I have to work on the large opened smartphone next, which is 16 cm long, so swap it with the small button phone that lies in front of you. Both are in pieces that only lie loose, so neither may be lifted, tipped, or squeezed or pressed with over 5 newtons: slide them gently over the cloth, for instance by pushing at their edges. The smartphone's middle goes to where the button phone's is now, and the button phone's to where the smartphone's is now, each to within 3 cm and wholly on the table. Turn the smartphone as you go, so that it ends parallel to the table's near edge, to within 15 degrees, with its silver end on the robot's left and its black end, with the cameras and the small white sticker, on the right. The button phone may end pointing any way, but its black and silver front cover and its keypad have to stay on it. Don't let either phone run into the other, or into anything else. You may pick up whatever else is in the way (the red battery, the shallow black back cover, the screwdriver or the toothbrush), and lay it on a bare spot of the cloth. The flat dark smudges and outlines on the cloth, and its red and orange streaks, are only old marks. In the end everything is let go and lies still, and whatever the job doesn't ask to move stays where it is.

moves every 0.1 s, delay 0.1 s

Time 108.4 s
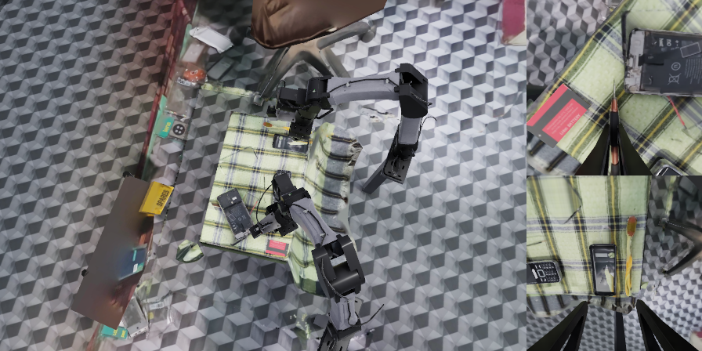C572 R525799387486599502521501598068 L503818310466593485451496587011

L505502487495499498490
L504502489495499498490
L504502490496500499490
L503502492497500499490
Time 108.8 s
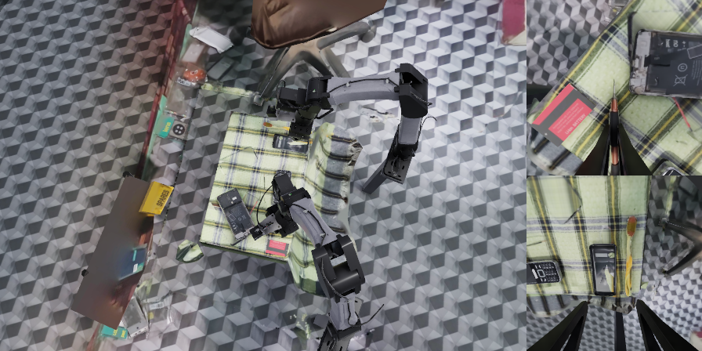C572 R525799387486599502521501598068 L504818309467593483450498586011

L502501495
L501501495
L501501496
L501501496
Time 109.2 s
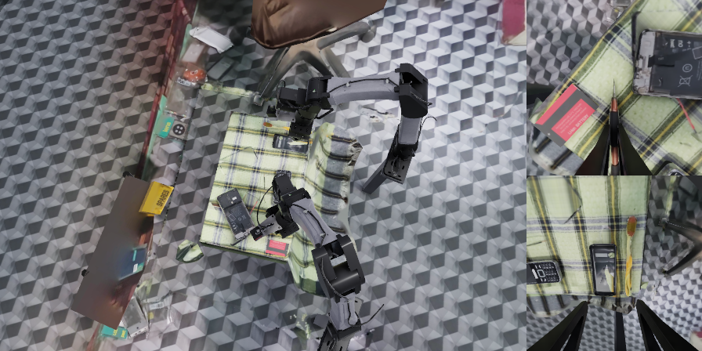C572 R525799387486599502521501598068 L504819308468593482449499586011

L501500497
L501500498
L500500498
hold
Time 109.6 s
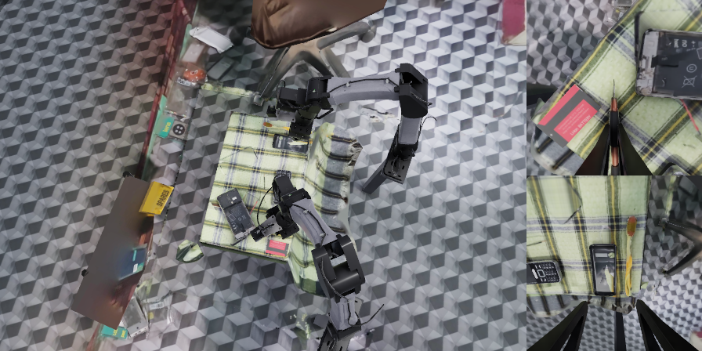C572 R525799387486599502521501598068 L505819307468593481449500586011

hold
hold
R500500500500500500519 L500500500500500500519
R500500500500500500519 L500500501500500500519
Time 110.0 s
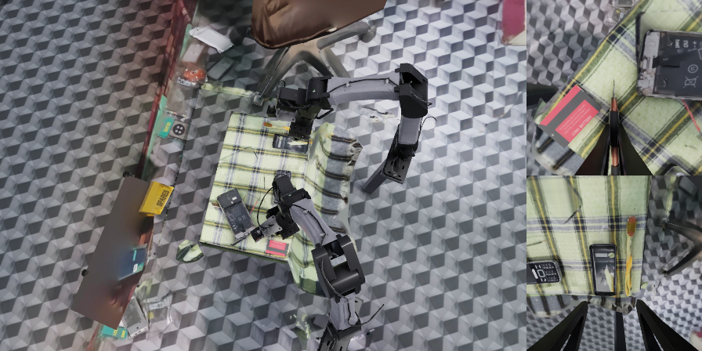C572 R525799387486599502521501598068 L505819307468593480449501586011

R500500500500500500510 L500499501500500500515
L497500507
L497500507503501501500
L497500507
R500502500501499499500 L496491509505500502500
R501504499502499498500 L495483511508500503500
R500507491506490495500 L494471514512500505500
R499511484509481493500 L493460517515500507500
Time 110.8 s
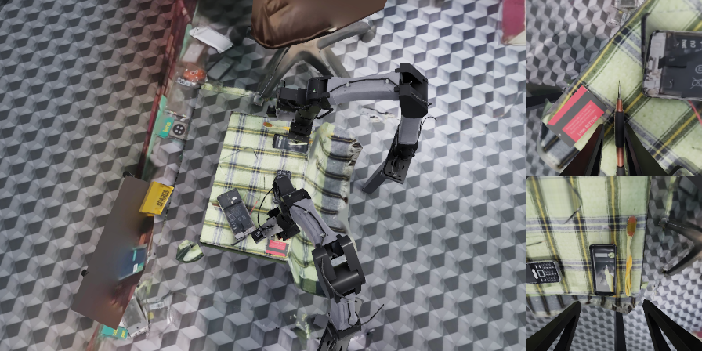C572 R525799387486599502521501598086 L505818305469592479449503586028

R496512474511470490500 L488450512516506505500
R494513469512462488500 L483448506515511503500
R494513468512458486500 L475461492507523497500
R497513469512456485500 L470476482501533491500
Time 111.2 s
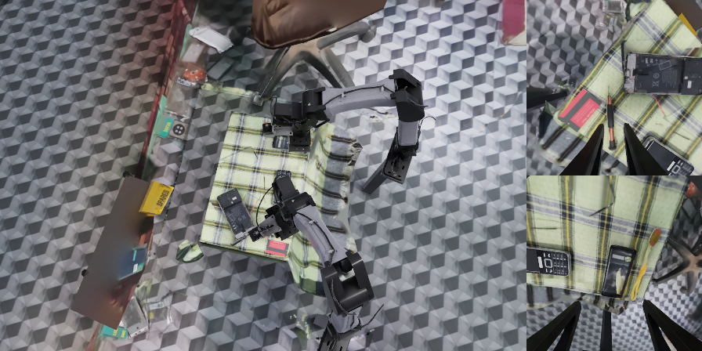C572 R523800378489599506493493600086 L501805306464593491454491589028

R498513469511455484500 L469488476496542487500
R499513470511455483500 L471493476495547485500
R499513470510455483500 L474491479497550485500
R501513469510454482500 L476488482499551486500
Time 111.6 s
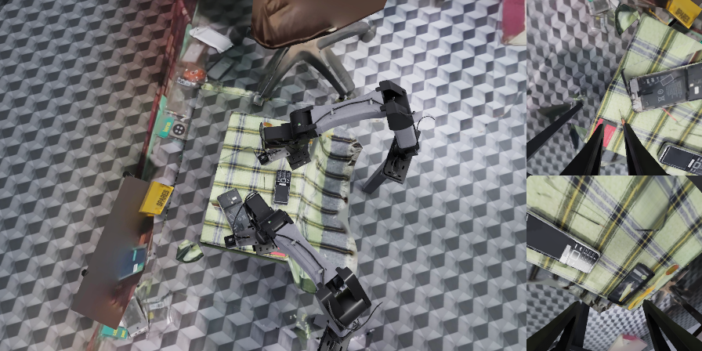C572 R519801366493599510451488586086 L490803295474597494483501599028

R498515469510454483500 L479486490502545488500
R495517468509454484500 L483487497504539491500
R493528472508455486500 L492492505504527493500
R493538476507456487500 L498496510504518495500
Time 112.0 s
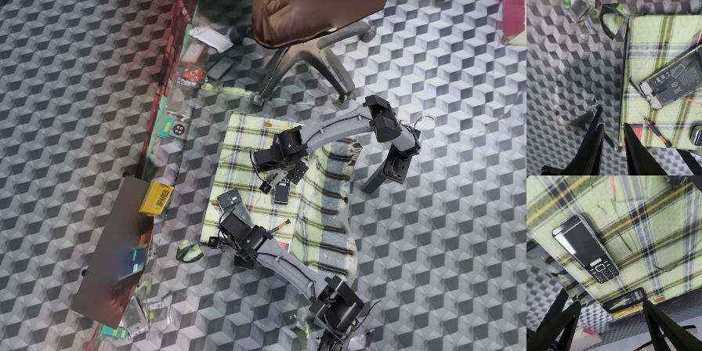C572 R514802354496599514418489556086 L482800286484599499520504598028

R502543488507465487500 L500497513504510497500
R505542496506473489500 L498495513505506498500
R506523502502484492500 L497495513505503499500
R508508507500492493500 L496495513505502499500
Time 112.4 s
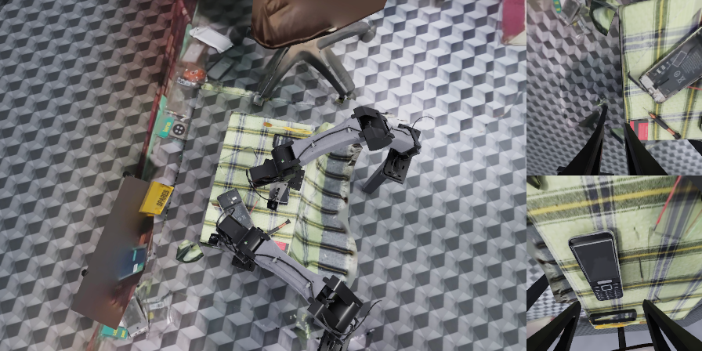C572 R513810350499599516405495529086 L483801286487599499530505595028

R508506506500496493500 L496496511505501500500
R508506504500498494500 L498498507503501500500
R508506503500498494500 L499499504
R509506501500498494500 L498499503
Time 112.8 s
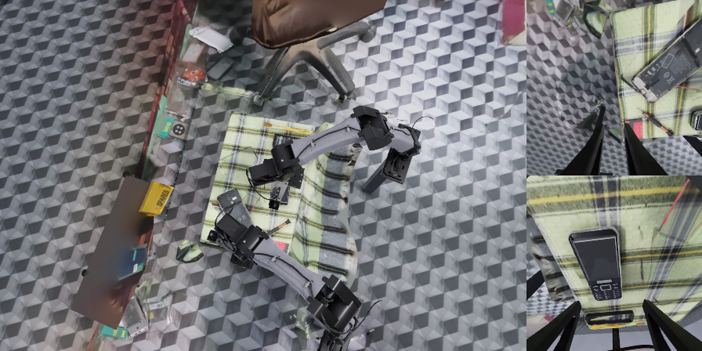C572 R512810351499599516403496523086 L483799289488599503532501595028

R509506501500498494500 L498499502
R509506501500499494500
R508506501500499495500
R506506500500500496500
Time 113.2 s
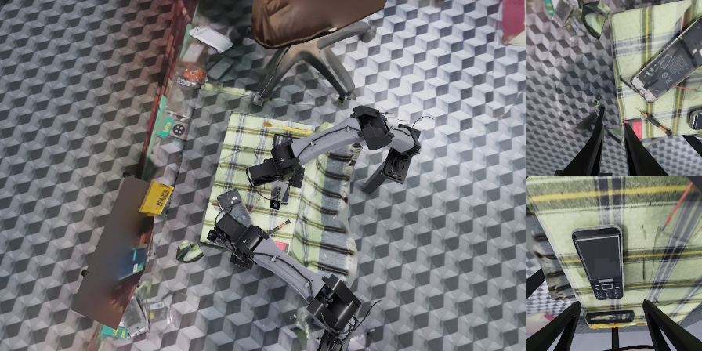C572 R513810351500599516403497522086 L483799289488599504533500595028

R504506500500500497500
R503505500
R502505500
R501505500
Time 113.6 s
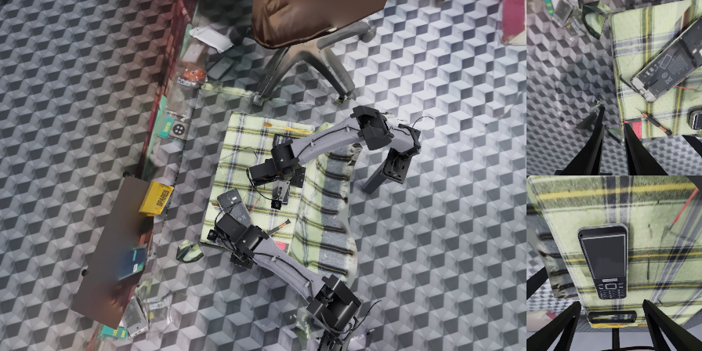C572 R514810351503599516402499522086 L483799289488599504533500595028

R500503500
hold
hold
hold
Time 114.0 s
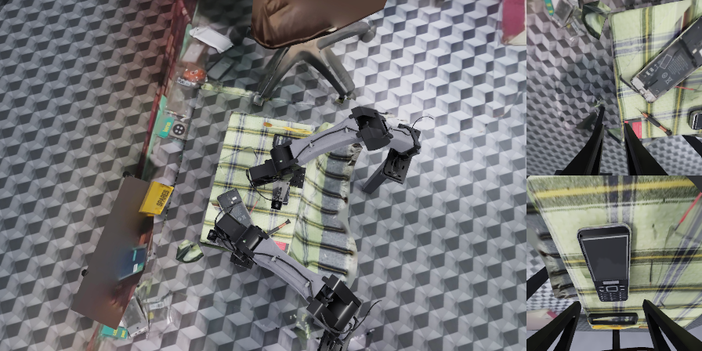C572 R515812351504599516402501522086 L483799289488599504533500595028

hold
R500506501500500500488
R500510501500500500488
R500513502500500500493
R500516502
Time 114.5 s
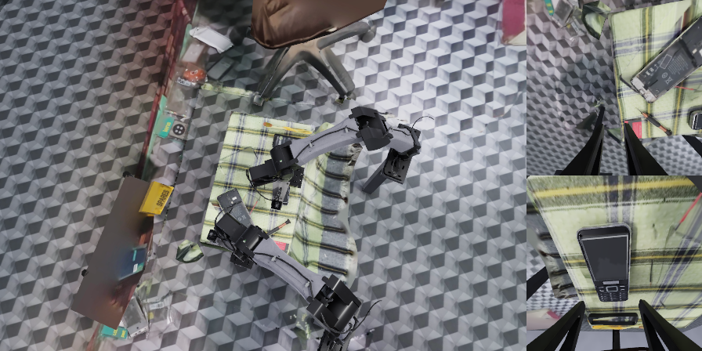C572 R515812351504599516402501522075 L483799289488599504533500595028

R499516501
R498516500
R497515499
R497515499
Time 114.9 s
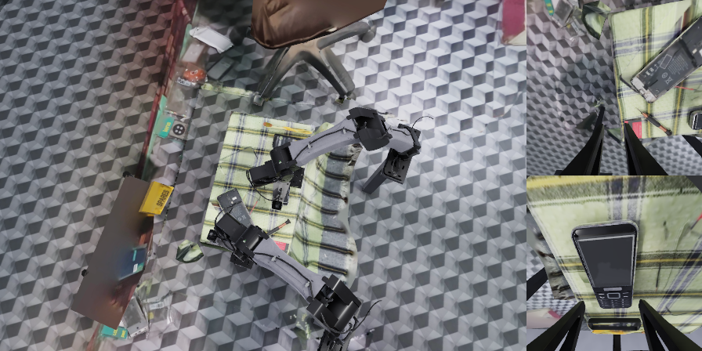C572 R516815352506599516403502522075 L483799289488599504533500595028

R497512500
R498509500
R498507500
R498506500
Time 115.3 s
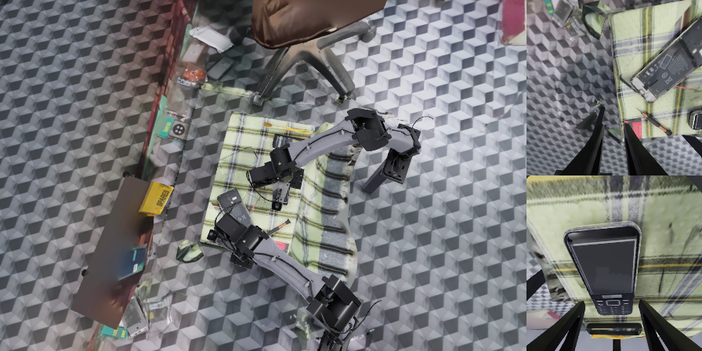C572 R515817352505599516403502522075 L483799289488599504533500595028

R498505500
R499505500
R499504500
R499503500
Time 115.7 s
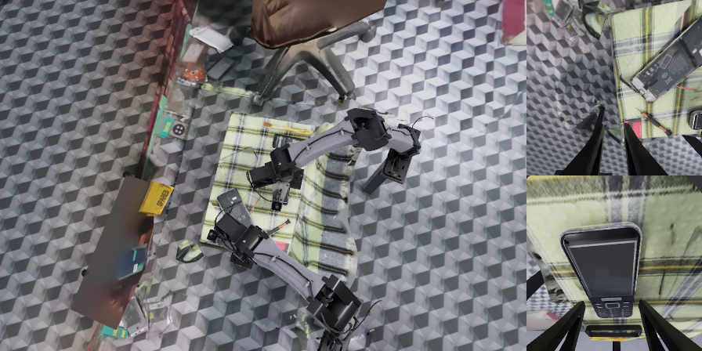C572 R515818352505599516402501522075 L483799289488599504533500595028

R498501499
hold
hold
hold
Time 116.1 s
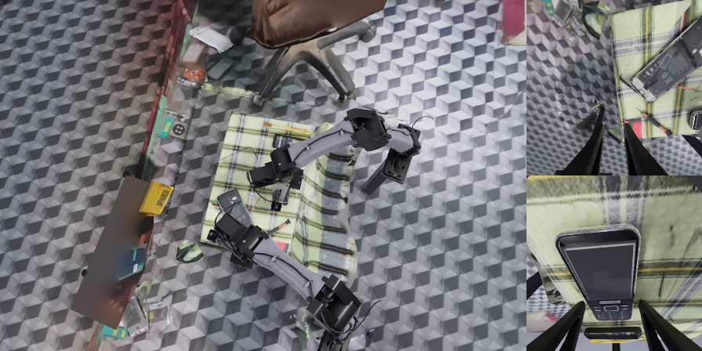C572 R515819352504599516402500522075 L483799289488599504533500595028

hold
R500500499499505500488 L500500500500500500540
R501500498498511501488 L500500500500500500540
R500500498496516501493 L500500500500500500540
R500500497496519501500 L500500500500500500525
